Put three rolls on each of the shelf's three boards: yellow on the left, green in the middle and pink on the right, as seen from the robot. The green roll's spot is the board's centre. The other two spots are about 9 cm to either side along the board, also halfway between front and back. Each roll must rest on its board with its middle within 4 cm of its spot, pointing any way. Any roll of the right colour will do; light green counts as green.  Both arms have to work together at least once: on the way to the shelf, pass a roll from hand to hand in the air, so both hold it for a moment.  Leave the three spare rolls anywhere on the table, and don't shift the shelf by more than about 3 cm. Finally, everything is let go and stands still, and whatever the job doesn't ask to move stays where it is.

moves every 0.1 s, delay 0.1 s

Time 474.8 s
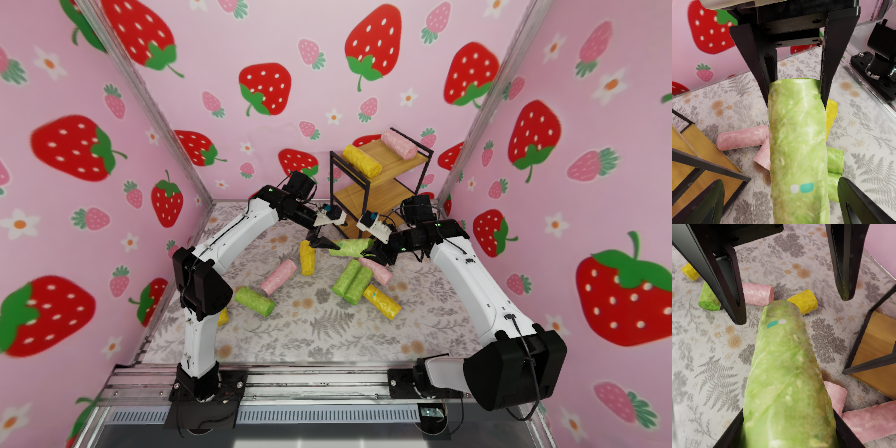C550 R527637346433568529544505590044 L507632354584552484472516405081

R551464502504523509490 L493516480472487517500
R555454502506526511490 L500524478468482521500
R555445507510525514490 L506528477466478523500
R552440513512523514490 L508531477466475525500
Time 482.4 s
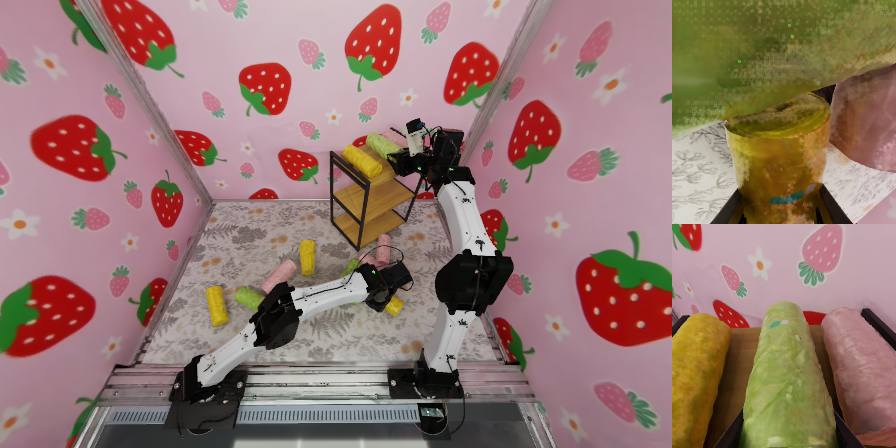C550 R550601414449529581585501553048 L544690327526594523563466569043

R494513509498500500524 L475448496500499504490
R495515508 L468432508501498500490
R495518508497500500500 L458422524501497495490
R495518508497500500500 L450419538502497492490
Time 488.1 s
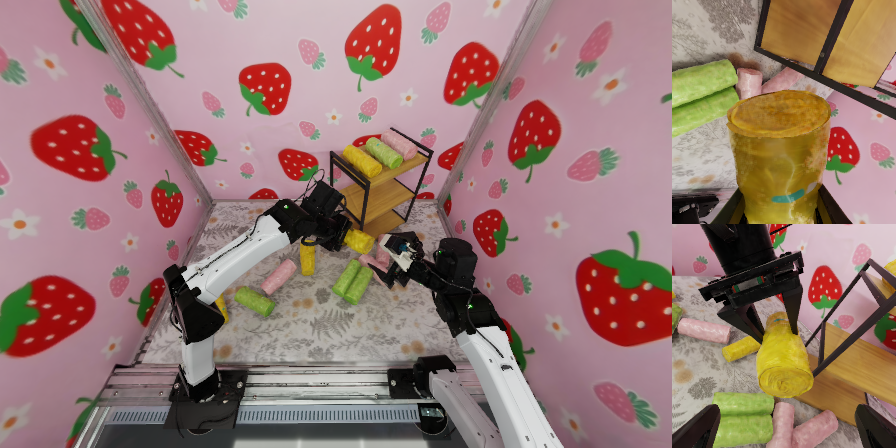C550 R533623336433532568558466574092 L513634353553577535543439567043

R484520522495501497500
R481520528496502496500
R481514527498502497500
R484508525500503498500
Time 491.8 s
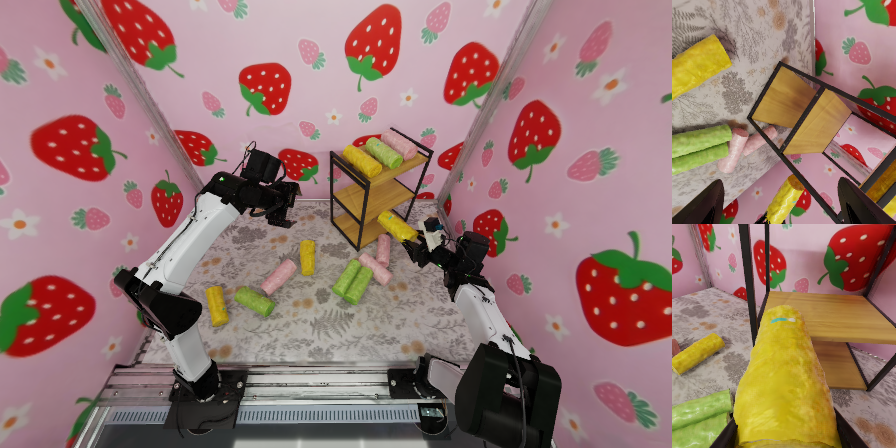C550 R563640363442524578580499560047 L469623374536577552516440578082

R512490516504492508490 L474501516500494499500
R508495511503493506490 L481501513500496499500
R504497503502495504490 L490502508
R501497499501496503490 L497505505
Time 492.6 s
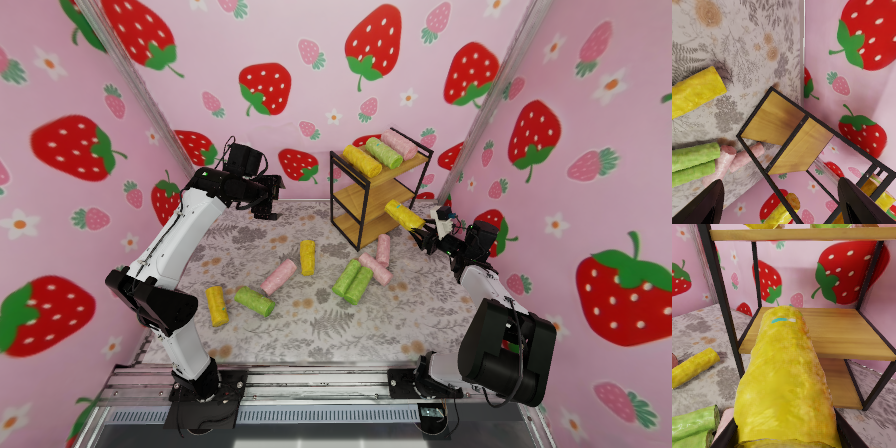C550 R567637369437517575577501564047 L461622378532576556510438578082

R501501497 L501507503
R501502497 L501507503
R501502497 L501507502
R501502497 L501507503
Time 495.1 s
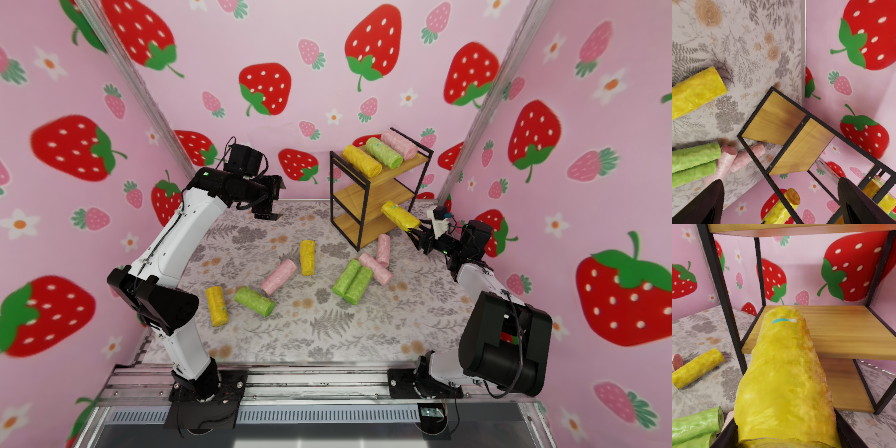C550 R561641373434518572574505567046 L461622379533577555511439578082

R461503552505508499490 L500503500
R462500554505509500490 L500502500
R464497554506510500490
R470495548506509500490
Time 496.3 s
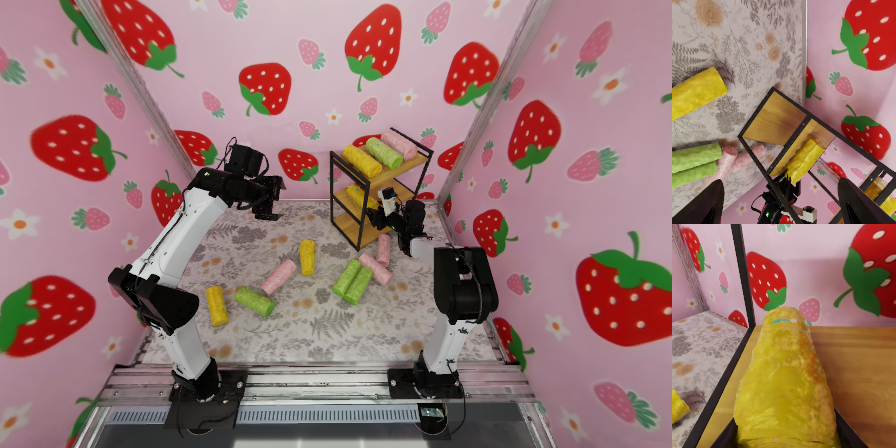C550 R534648401437517576577503563046 L461623379533577555511439579082

R497501506501503500528
R498501504501503499523
R498500504501503499500
R498500504
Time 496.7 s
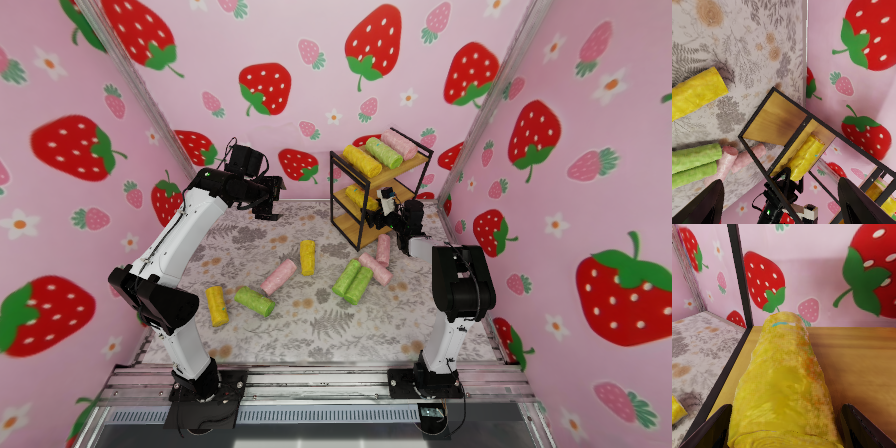C550 R534648402438517577578503563073 L461623379533577555511439579082

R498499503
R498499503
R498500503
R498500503
R498499503
R498500503
R498500503
R503499497
R507498492
R518495478
R526491465
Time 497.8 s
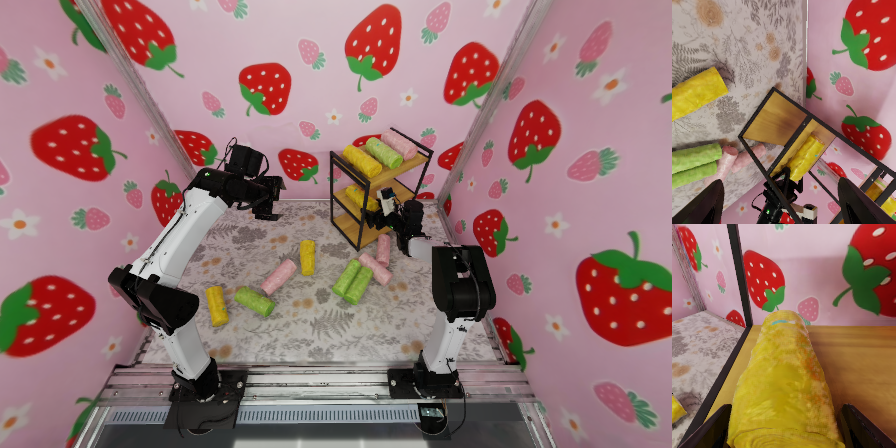C550 R535649400438517577578503562073 L461623379533577555511439579082

R533491452501501499500
R532491447502499498500
R522508441500496495500
R513525437498494492500
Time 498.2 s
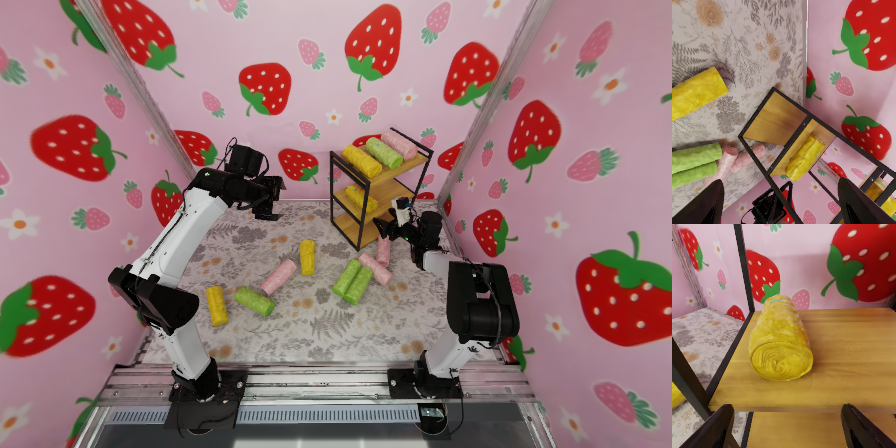C550 R547648385440518578580503560073 L461623379533577555511439579082

R507541433495493491500
R506548432494493491500
R507546434495494492500
R506543436496494493500
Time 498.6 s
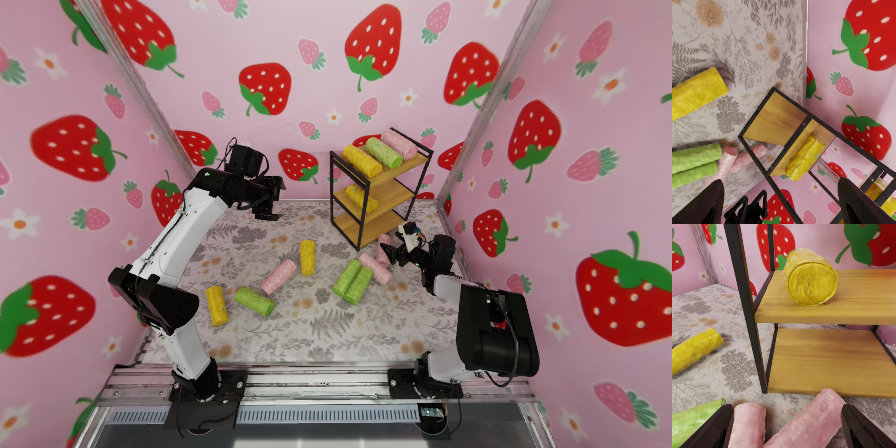C550 R551662364438528573577503564073 L461623379533577555511439579082

R504535445497495495500
R501529452498496496500
R499521464499496497500
R497517471500497497500
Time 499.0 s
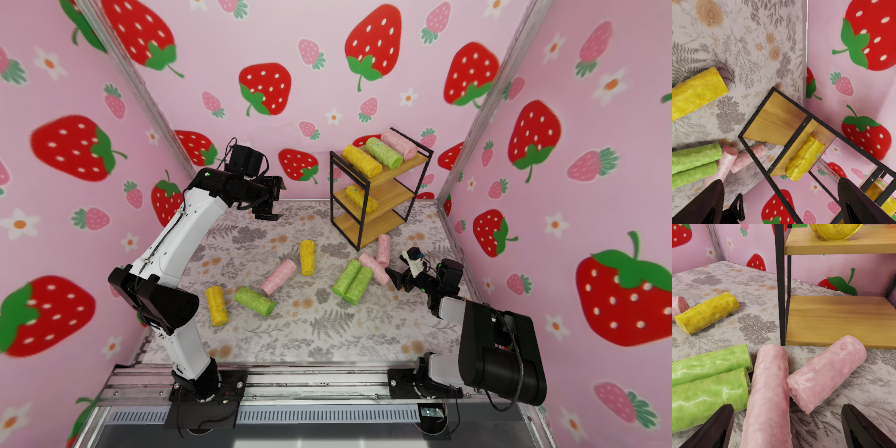C550 R554672349438533571576504565073 L461623379533577555511439579082

R497510482500497498500
R496506488
R497502493
R497502493
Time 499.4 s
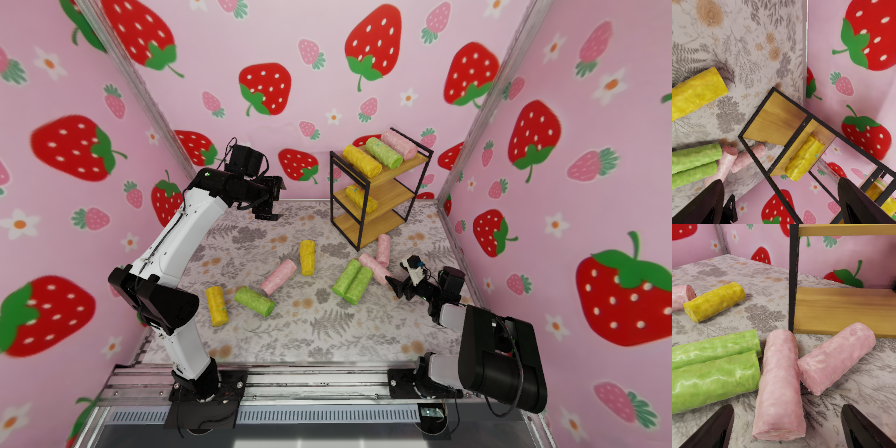C550 R554674346437533570575503566073 L461623379533577555511439579082

R497503493
R497503494
R498503494
R498503494
R498503494
R497503494
R497503494
R498503494
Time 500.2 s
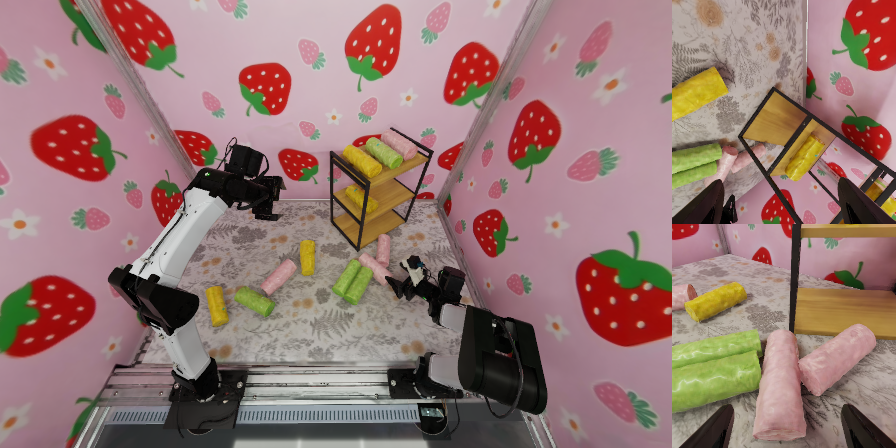C550 R554673346437533570575502567073 L461623379533577555511439579082

R498503494
R498503494
R498503495
R498503495
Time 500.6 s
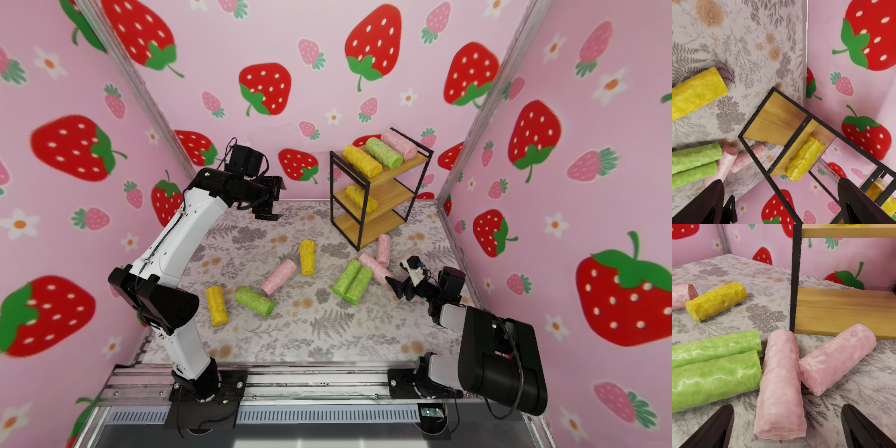C550 R554673345437533570574502567073 L461623379533577555511439579082

R498503495
R498503495
R498503495
R498503495
R498503496
R498502497
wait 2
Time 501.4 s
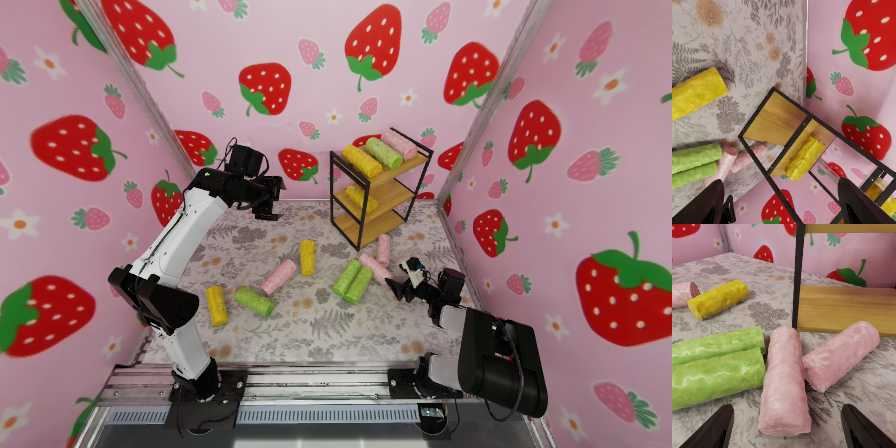C550 R553674344436534569574503567073 L461623379533577555511439579082

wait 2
R499505501 L504503498501502503500
R498511503500501499500 L508506496502505506500
R497521506 L518513491505511511500
R496528510501503499500 L526516486508516516500
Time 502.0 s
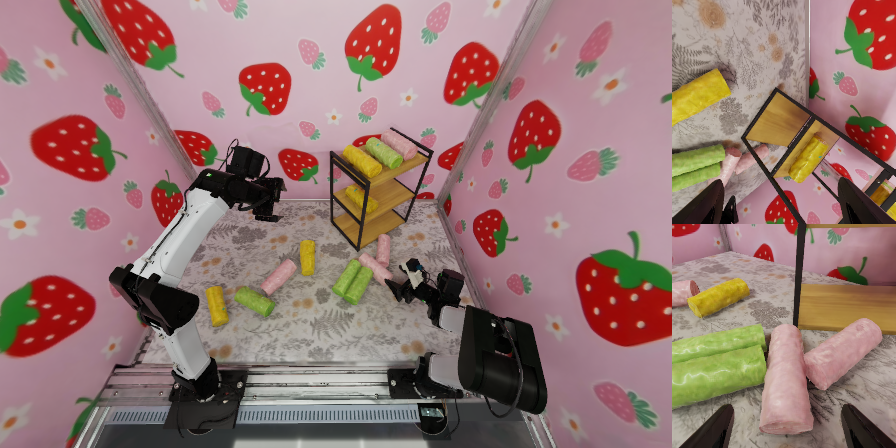C550 R552677344436534569574504567073 L463627378532579553516440579082

R495528513502504499500 L534519480512522521500
R496523516505505498500 L536515479517525524500
R499513519507505497500 L535513479520528526500
R500507520508504497500 L534513480522528526500
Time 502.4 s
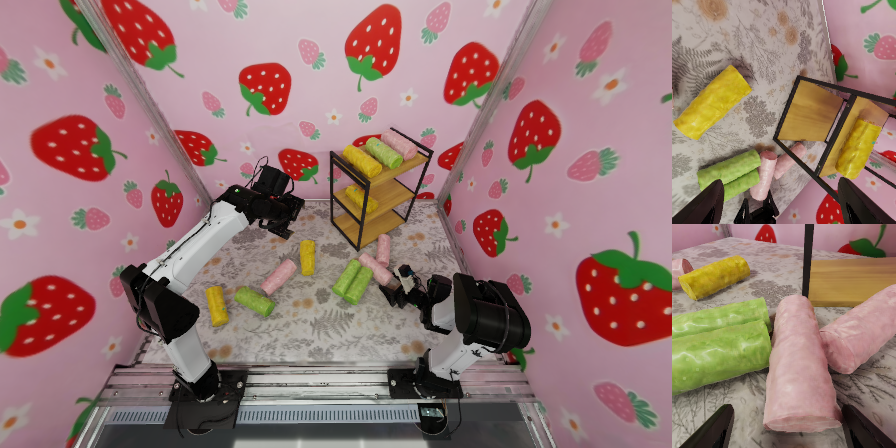C550 R549690344436537567574508567073 L475639369528582549550443566082

R501502518508504498500 L534514482523528526500
R501502515506504499500 L533515482524528526500
R502501514505504499500 L534513482525529526500
R502500512504503499500 L534512482525528525500
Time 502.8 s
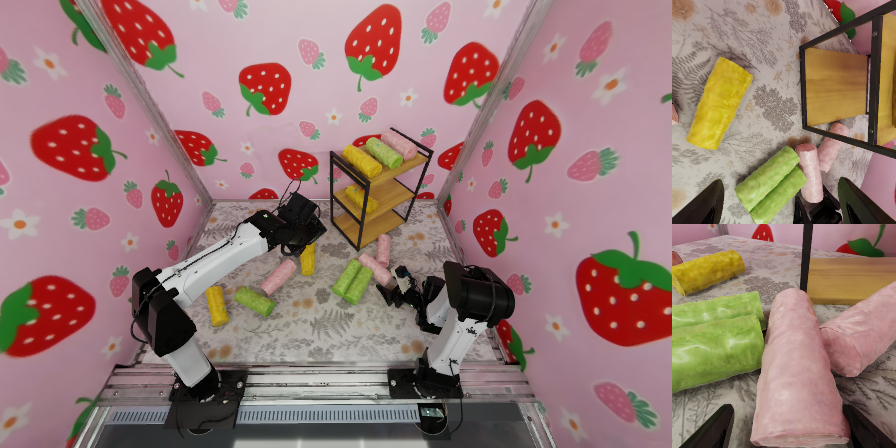C550 R548692346437535569575504566073 L487650359524581553581453535082

R502499511503503499460 L536510482526528525500
R502500509502503499460 L537510482527528524500
R502501508501503499462 L537513482528527524500
R502502507501502500478 L537516481528526524500
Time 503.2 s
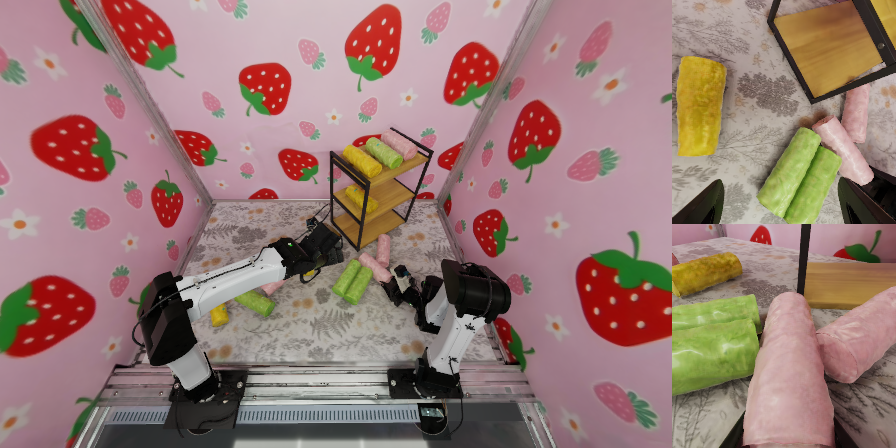C550 R548691347437534570575502566038 L499658350524576561596472497082

R502502507501502500479 L539519481528525524500
R502501507501502500479 L541523480528524524500
R502496506 L540526479528523524500
R502491506 L538525477528521523500
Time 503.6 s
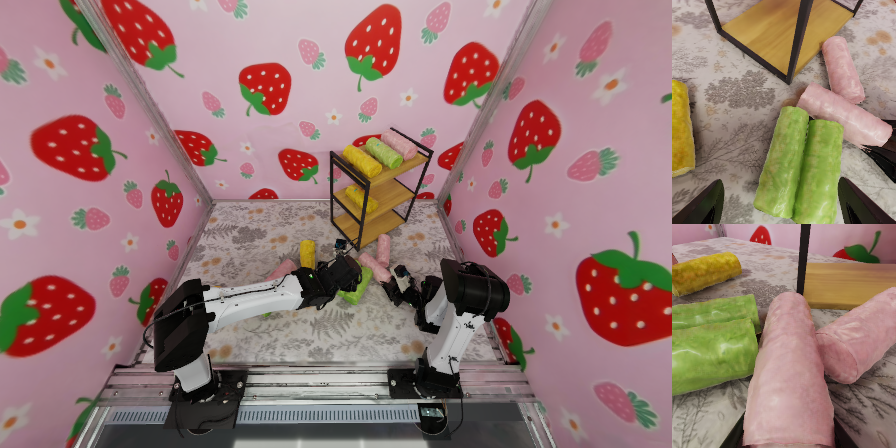C550 R548692348437534570575502566038 L512668340526567570593500464082

R503480507 L532518480526517520500
R503470508 L527512483524514516500
R510460511500504500490 L519505490519509511500
R516457513499505501490 L514503493516506508500
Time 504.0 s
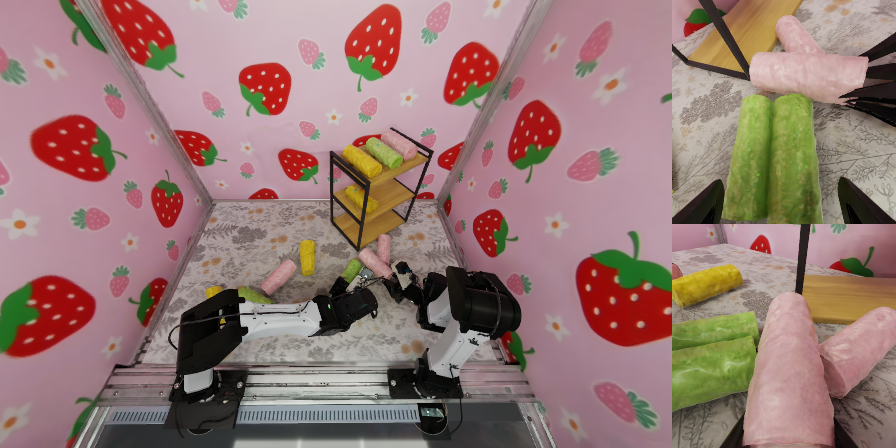C550 R549682349438531572575498566038 L522675331530557576581526448082

R530458520497507501490 L508500499511502504500
R542462525495509502490 L504499501508500502500
R547464530494508503490 L501499501505499501500
R546464530494506503490 L501499500504499501500
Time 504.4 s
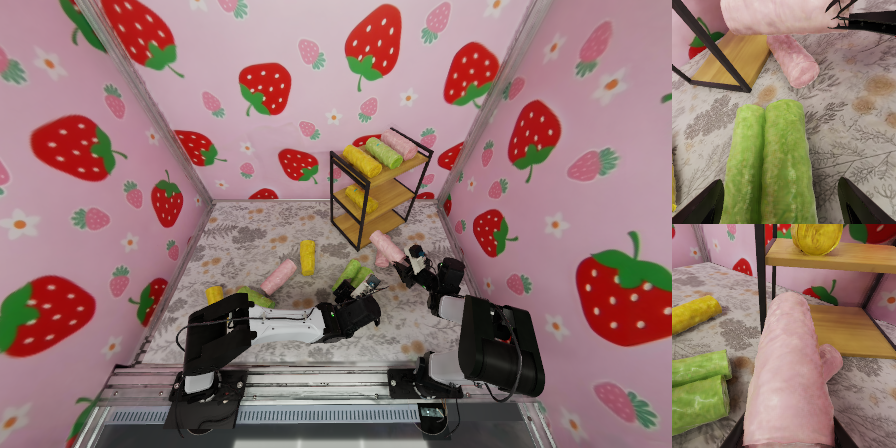C550 R561665358446529579581496558038 L523675332531553579579532448082

R545461530494504503490 L500501499503498501500
R545458530495503503490 L500501499502498501500
R543462529494502503490
R540467528493501504490 L500502499
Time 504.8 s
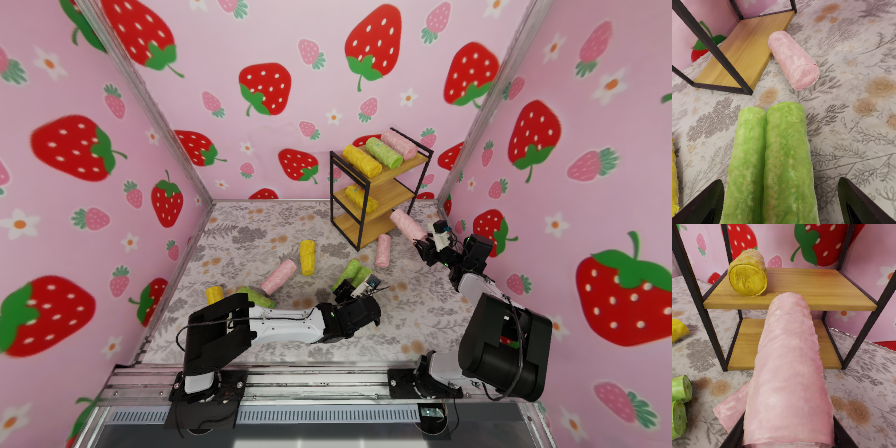C550 R578649370451529582585496552038 L523675332531552580579533448082

R530476524493500504490 L500502499
R523480521494499504490
R515488515495499503490
R512491512496499503490
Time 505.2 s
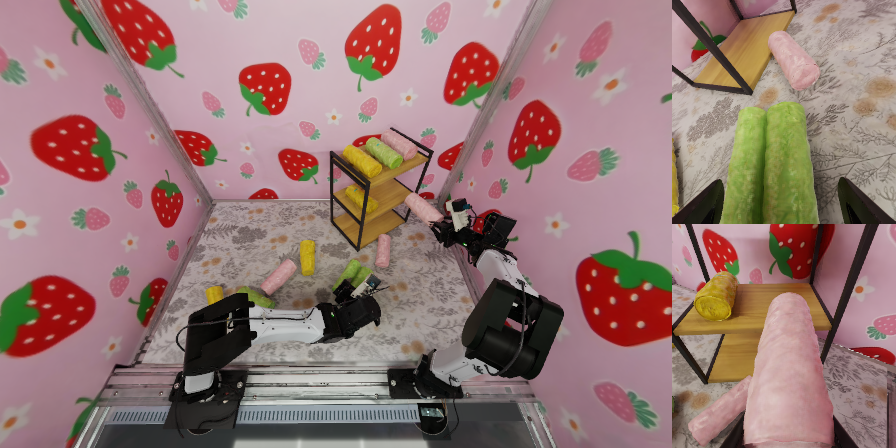C550 R587640378451531581586500552038 L523675332530552580579533448082

R507496507497499502490
R504498505
R502500503
R503499504 L501498501
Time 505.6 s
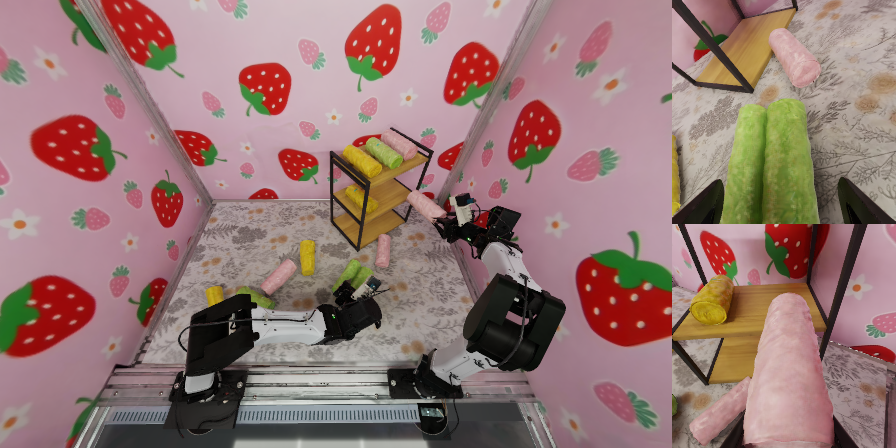C550 R588639378450533580585503552038 L523676331529552581579535449082

R503498504 L502498501
R503498505 L502498500
R504497505 L502498500
R504497505 L502498500
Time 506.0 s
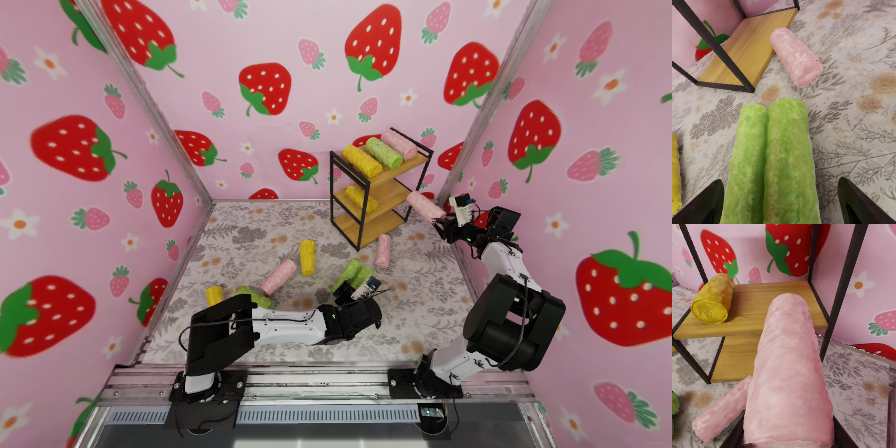C550 R588640378450534580585503552038 L523676331529551581579535450082

R503497505 L502498500
R504497505 L502497500
R504497505 L502497500
R504497505 L502498500
R504497505 L502498500
R504497505 L502497500
R503497504 L502497500
R502497503 L502498500
R501498502 L502497500
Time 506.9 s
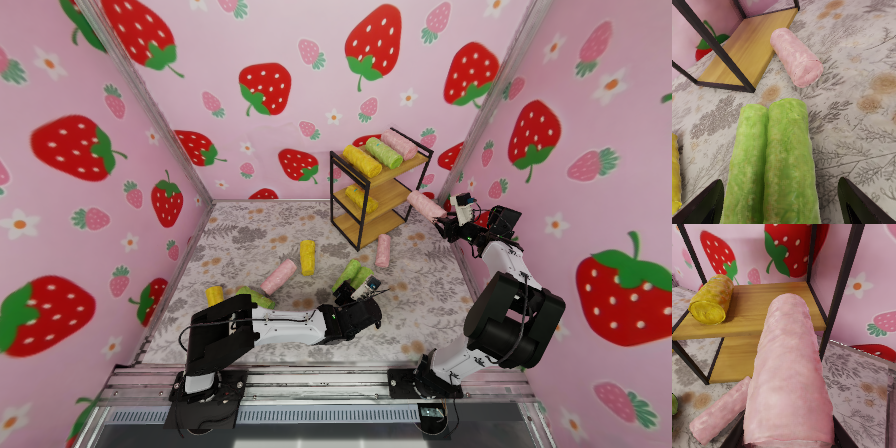C550 R589639379450533580585503552038 L523676331529551581579535450082

R500498501 L502498500
L502497500
L502497500
L502498500
L502498500
L502498500
L502498500
L502498500
R498500507502500500490 L503505503500500499491
R496501514 L504513505500500499491
R489503527503500501490 L505523510500500499495
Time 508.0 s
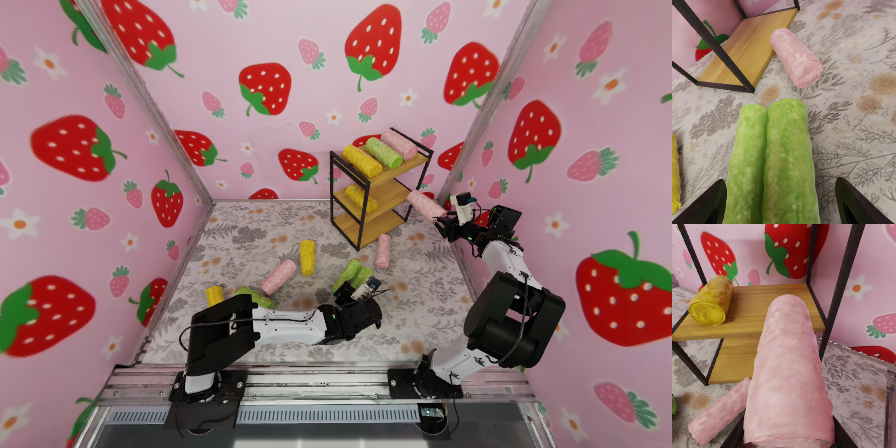C550 R589639380450532580585502552038 L523677332529551581579535450073

R484505537504501502490 L504528513
R477505548505502502490 L503526515
R476503555507503503490 L502521517
R477500559508505503490 L503516515
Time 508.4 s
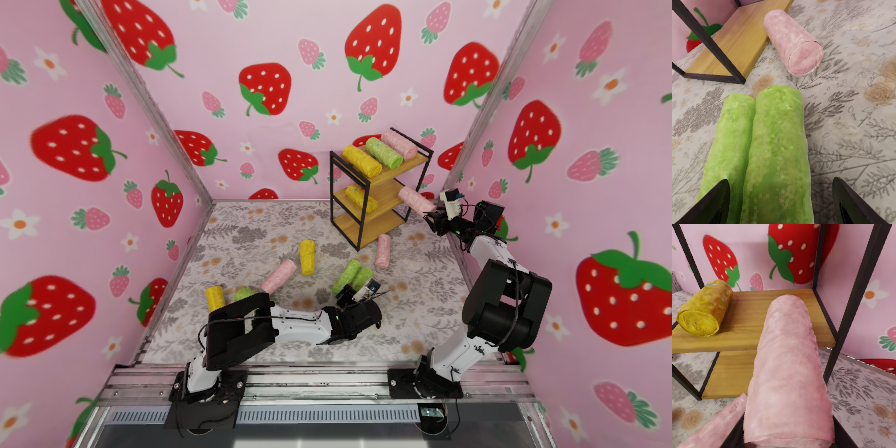C550 R581643392446529579583503556038 L524686335527551581580535451073

R477499560509506504490 L503514512
R479499557509506504490 L503512510
R481499554509506504490 L502510509
R486498545508506503490 L501509508
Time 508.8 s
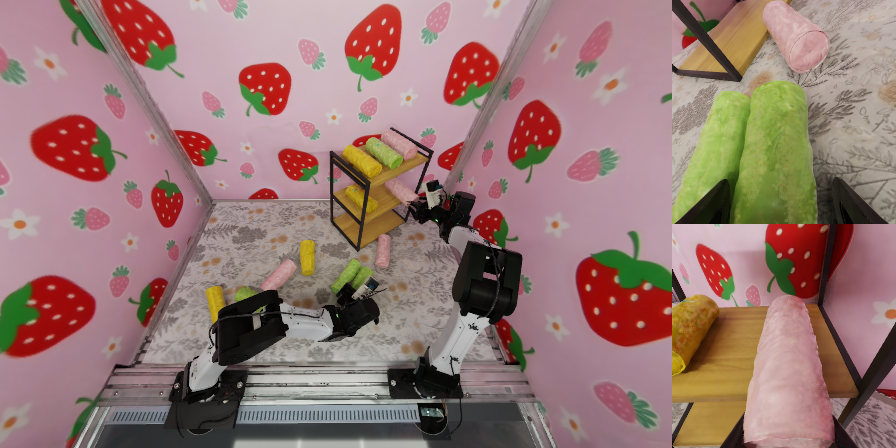C550 R572647409444522580582503556038 L524690338528551582580534451073

R489498538506506502490 L501507508
R492497530505506502490 L501507506
R493498525504506501490 L500506506
R494501520502505501490 L500505505500502500460
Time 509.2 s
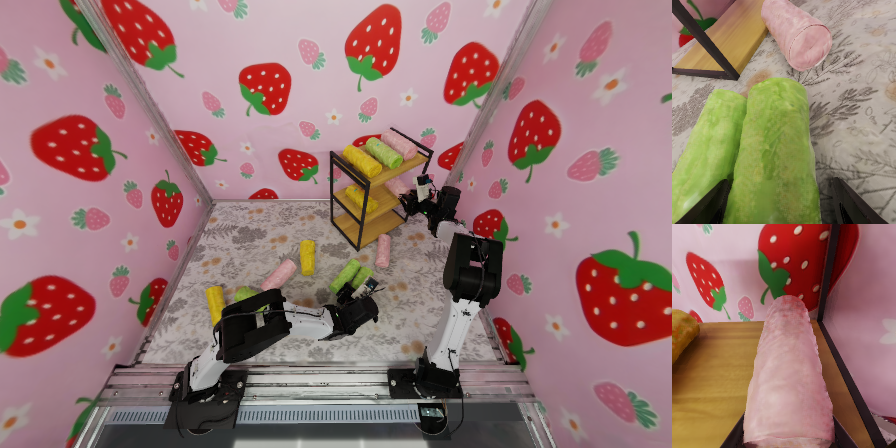C550 R567647419445517582583502555038 L524692339528551582580534451073

R495502517501505501490 L500504505500502500460
R497501515501505501490 L500504504499502501461
R498502513501505501490 L500504503499502501474
R499502510501504501538 L500504503499502501474
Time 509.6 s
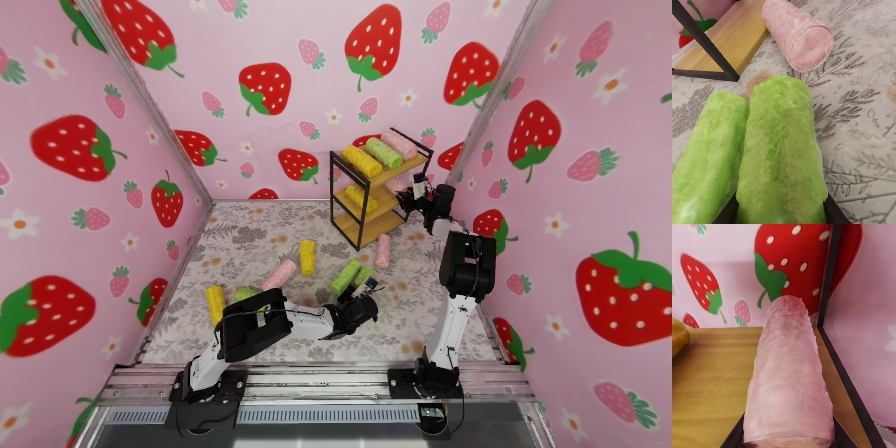C550 R566648422445516582583502555038 L524692339528550582580534451043

R499502508500504501538 L500504503499501501474
R500502506500504501527 L500504503
R500504505500504501500 L500504503
R500505505499504500500 L499504503
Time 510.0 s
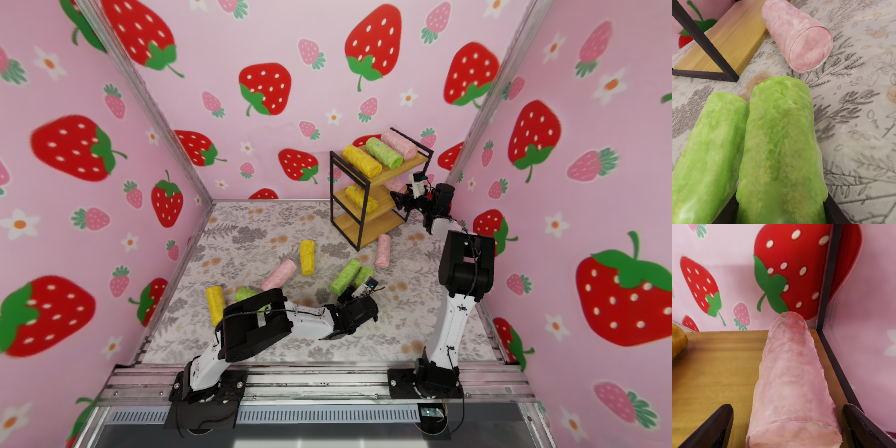C550 R566647423445515582583501555074 L525692339528550582581534451043

R500506505499504500500 L499504503
R500506505499504501500 L501497501
R499506505499504501500 L503490499
R499506505498504501500 L507475497498503502490
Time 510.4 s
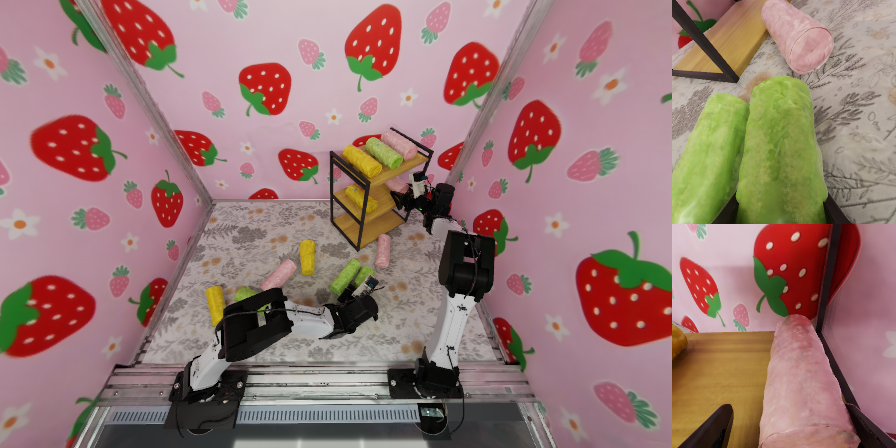C550 R566646423446515583584501555074 L525692340528550582580534451043

R499507504498503501500 L510460495497505502490
R499507504498503501500 L508451497494513503490
R500507504498503501500 L505444500491519504490
R504506498498504500500 L498446505489527504490
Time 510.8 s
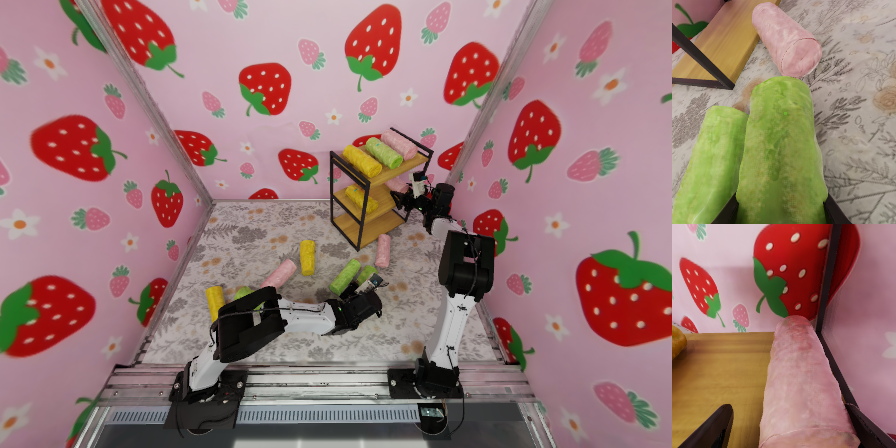C550 R566646423446515583584501555074 L527685339532557576574535442043

R509506491498504500500 L494453507488533505490
R518503475498504501500 L491461503489539504490
R525495460499503500500 L493465497489543502490
R523483446499500498518 L495464492492545498490
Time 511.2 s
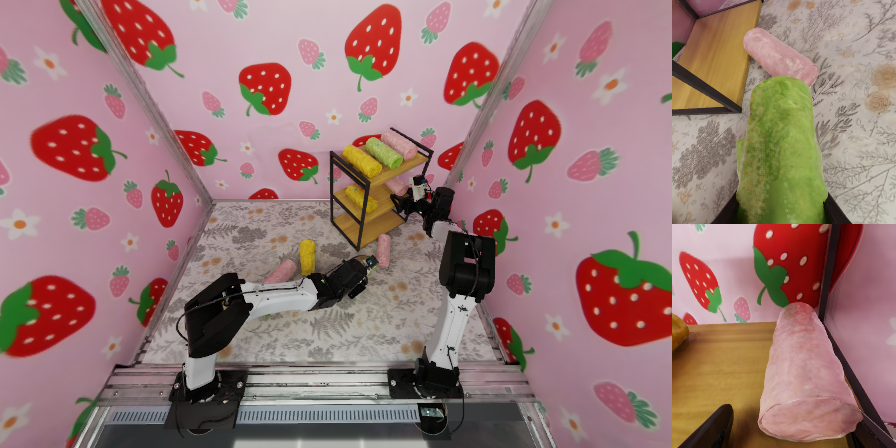C550 R568650417446517582584504554074 L522675347548567556554528421043

R515477440499497495518 L497461490494547495490
R491478433497490491509 L498455489497547489490
R473486427494485489500 L499449489499547485490
R463497422491481490500 L497446487501547481490
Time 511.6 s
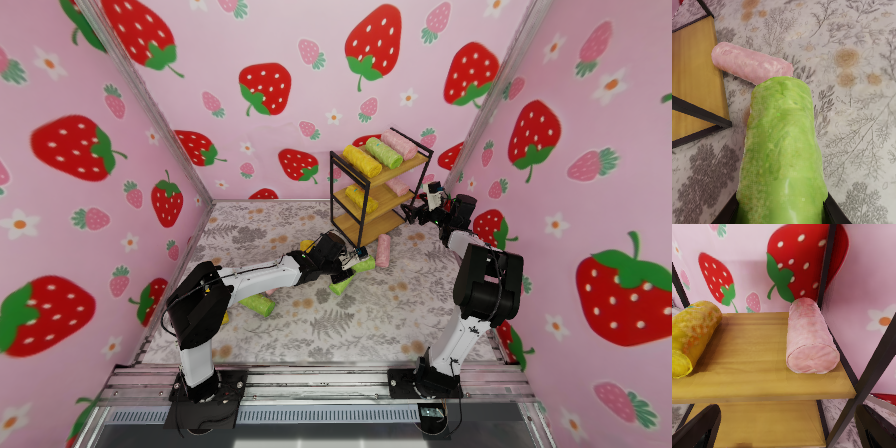C550 R571641398443521579581498559091 L518670350566569529521519404043

R460507419488480491500 L497445486503546477490
R459512417488479493500 L496447485505544475490
R459513415488479494500 L494453483505542474490
R459512412489479496500 L494462483504536476490
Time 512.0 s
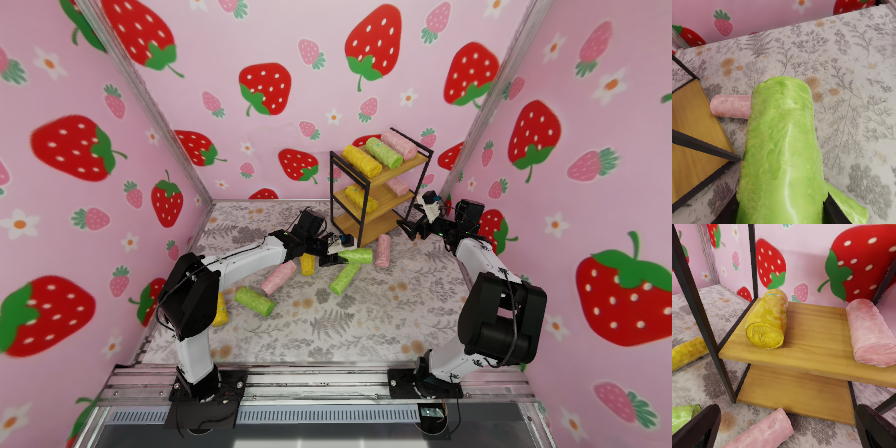C550 R561638376431531566568494574091 L515656353585553504490522403043

R459511410490479498500 L494470482503531478490
R459510411491480500500 L495475481502525481490
R459509412491480502500 L496476483501520484490
R460510426492483503500 L499479485501515488490
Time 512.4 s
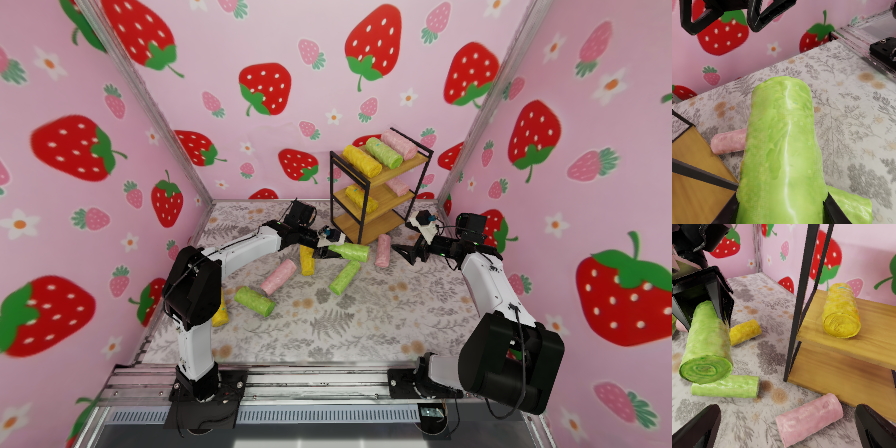C550 R550637352421535551553494585091 L512651352591539486473528408042

R461510439492485504500 L500483487500510491490
R464512462492490504500 L500487488499507494490
R468512480493494503500 L500489489498506495490
R475511492494498502500 L500490490499505496490
